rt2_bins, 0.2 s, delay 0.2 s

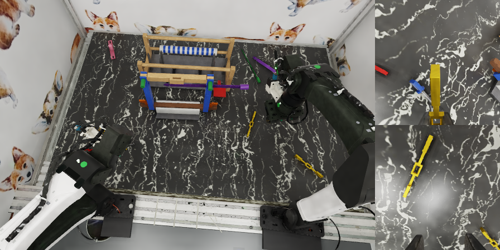R 307 -235 122, 2 -2 -100, 23 -97 2, 39. L 196 292 110, 62 24 -75, 68 -65 35, 13. Camera -33 35 801, 40 3 -92, 8 -100 1

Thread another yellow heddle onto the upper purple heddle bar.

0 131 129 120 126 139 102 146 142 114 129 144 114 110 255
